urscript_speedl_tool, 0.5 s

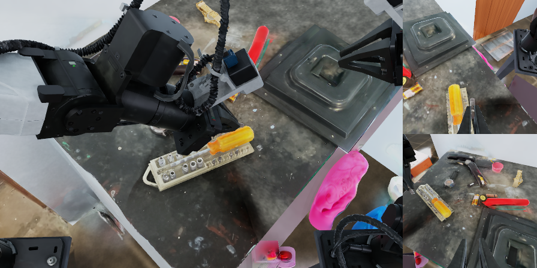R 231 368 350, -79 54 30, 36 2 93, 15. L 51 411 255, 78 61 16, 23 -3 -97, 4. Camera 569, 1 87 50, 100 -2 0

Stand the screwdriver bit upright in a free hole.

speedl(in_tool([-0.025, 0.041, -0.037, -0.23, -0.44, 0.10]), a=5) # right
rq_move(215) # right
speedl(in_tool([-0.026, 0.014, 0.089, 0.20, -0.61, -0.09]), a=5) # left
rq_move(255) # left
